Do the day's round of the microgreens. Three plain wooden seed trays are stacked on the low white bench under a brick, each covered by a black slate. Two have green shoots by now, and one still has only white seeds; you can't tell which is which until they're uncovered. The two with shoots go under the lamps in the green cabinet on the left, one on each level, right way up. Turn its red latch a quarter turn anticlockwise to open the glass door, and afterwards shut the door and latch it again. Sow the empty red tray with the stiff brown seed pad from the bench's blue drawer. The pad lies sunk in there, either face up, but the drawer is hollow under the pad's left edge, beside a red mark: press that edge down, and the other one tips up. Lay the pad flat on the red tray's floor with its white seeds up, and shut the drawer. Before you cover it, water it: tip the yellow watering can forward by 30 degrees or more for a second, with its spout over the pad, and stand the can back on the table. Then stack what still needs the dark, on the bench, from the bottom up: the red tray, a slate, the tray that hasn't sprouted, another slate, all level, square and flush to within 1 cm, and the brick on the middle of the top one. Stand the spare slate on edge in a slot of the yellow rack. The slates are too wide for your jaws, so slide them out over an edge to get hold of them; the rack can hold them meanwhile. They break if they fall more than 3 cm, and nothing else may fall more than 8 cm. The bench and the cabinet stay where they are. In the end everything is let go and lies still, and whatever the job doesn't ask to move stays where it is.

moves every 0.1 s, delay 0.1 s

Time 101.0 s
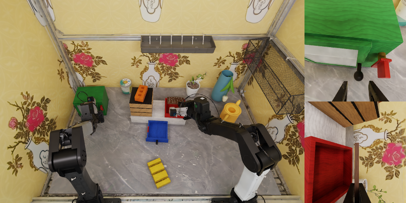C550 R537688404455540580505412547006 L417706400488564576599499517031

R501504499
hold
hold
hold
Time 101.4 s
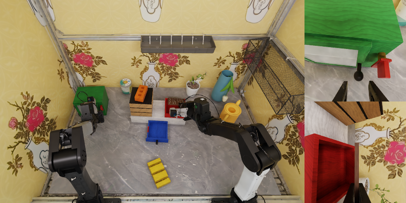C550 R538689404455541580506412548006 L417706400488564576599499517031

R499507499 L500505507502500501500
R499514498 L500508513503501503500
R499519498 L500512518503501503500
R499520500 L502511520503501504500
R499513503 L502505514503502503500
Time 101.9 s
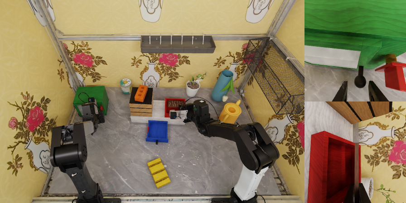C550 R538696403456543579505414550006 L417711404487565575598500517031

R499508505 L502501507502502501500
R499504504 L500497503502501501489
R500502503 L500497502502501500489
R500502501 L501497502502501500494
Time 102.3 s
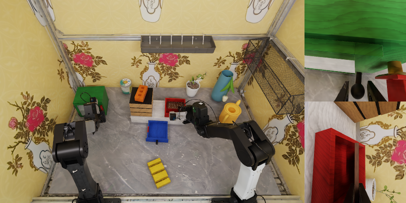C550 R538697404455541580506412548006 L417712405487564576599500517021

L501497502
L501497502
L501497502
R500502500500499500514 L501498501501501501489
R500501500499499500513 L501499501501501501489
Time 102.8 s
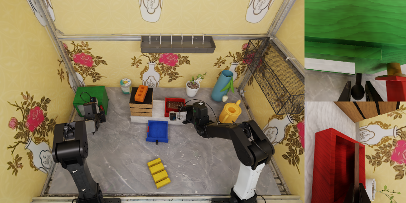C550 R538698404455540580506412548007 L417712406486563576599501517018

R499501499499499500511 L501499501501501500492
R498500499 L500499500500501500492
R498500499 L501499501500501500493
R498500499 L502499501
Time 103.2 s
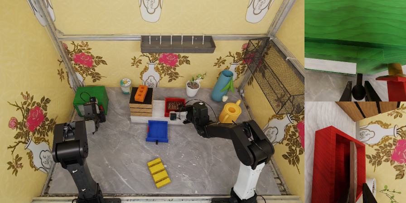C550 R538698404455541580506412548018 L417712406486563576599501517018

R496497492 L503494492502509501490
R495493485 L503488483503517501490
R497487481 L504492474501522501490
R497478478 L504495469499523500490
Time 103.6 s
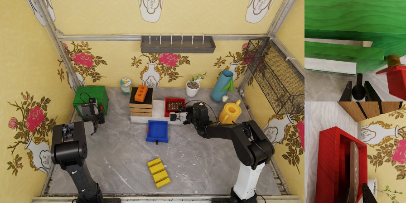C550 R538698401454542578505413549018 L416712401497563577600501504018

R497467479 L503495470499521500490
R498459481 L502496470499521500490
R497463481499505503500 L500496470499520500490
R496473479496508505500 L499496469499520500490
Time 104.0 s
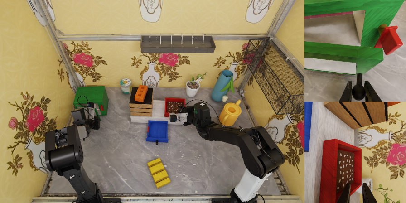C550 R536687395453540579507412548018 L415712394512563577599501484018

R492491479492513509500 L495498481499511500490
R491503479489518512500 L492500493499502501490
R491511479488522514500 L493499498499498501519
R493510481488524515500 L494499498499497501519
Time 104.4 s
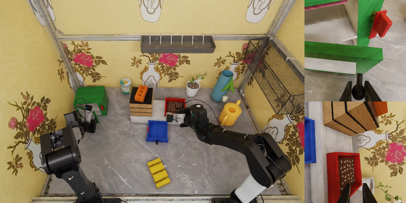C550 R530688389457543580519418554018 L414712392517563576597501478021

R495507484490525516505 L494493484495495500512
R498505486491525516505 L494487470491494500500
R501505490493521512500 L495486467490494499500
R501508488492522512500 L497483469484490500487
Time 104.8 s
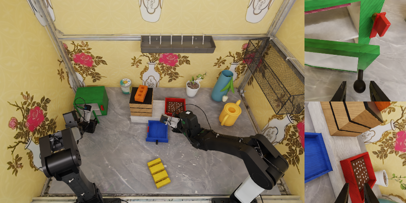C550 R525690383467545583542428555022 L412705388513564575598503481031

R498511487490523513500 L500489471477487499487
R494514484489525515500 L500493475476486499493
R491512484489525516500 L502492479480487499500
R491508485490527517506 L502486477478485499488
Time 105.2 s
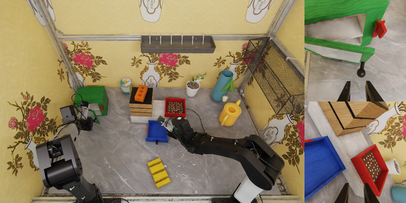C550 R522696378475551582558440555022 L411701386506574567599503488022

R492506486491527517506 L501479476474483499488
R492506486491528517500 L500473491476483500484
R494509485490527516500 L499478502478485500490
R496508486491525514500 L500499509481489499500
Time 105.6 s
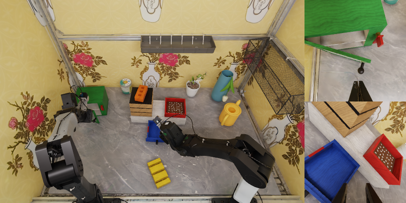C550 R516699373484556581578456545028 L411687390497581559600505498000

R499506487493523512500 L501514512484492498500
R500505488494521510500 L502515516489495498500
R501503491496516507500 L502508514493496498500
R498504489495518508505 L501510515495497498500
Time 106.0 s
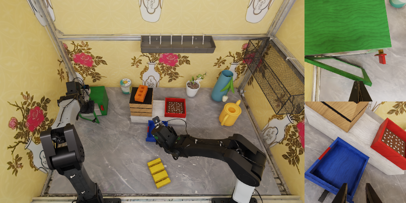C550 R513703368491562578589470534028 L411689400496585552600504500000

R494506486494520510505 L501516514493497498500
R490507483493523512500 L502528507490497497500
R490508481492524513500 L503537500488497497500
R494509480491525513500 L502528493491497497500
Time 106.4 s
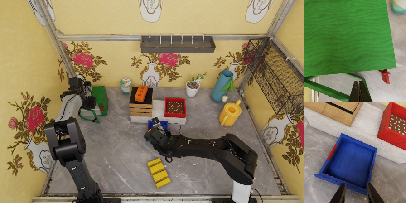C550 R507706363496568573597487518032 L411695406498587549600503499000

R495510480491526513500 L499514495495498498500
R497516482492523510500 L499507494496497498500
R498520484493519508500 L500506494496497498500
R502517488495513504500 L501506494496498498500
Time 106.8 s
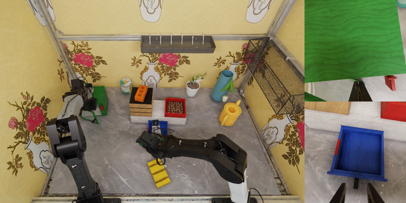C550 R504712358501574567600500499032 L411696406498587549600503499000

R504515492498509502500 L501506494496498498500
R503510496500505500500 L501506494496498498500
R502510498501503499500 L501506494496498498500
R502511498 L501506494496498499500
